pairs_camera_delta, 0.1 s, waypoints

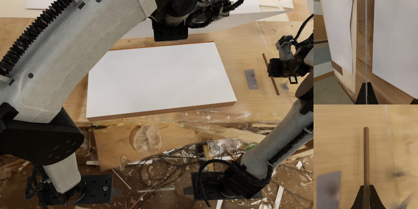R 467 -140 734, 4 -8 100, 100 3 -4, 9. L 21 -196 415, -3 -27 96, 8 96 27, 3. Camera 617, 2 -46 -89

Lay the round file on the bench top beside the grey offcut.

R: position x=-2 y=+5 z=+20 rotation rx=+2.3 ry=-2.5 rz=-0.3 grip=-9 | L: position x=+1 y=-1 z=-1 rotation rx=+0.7 ry=+0.1 rz=-0.4 grip=-3
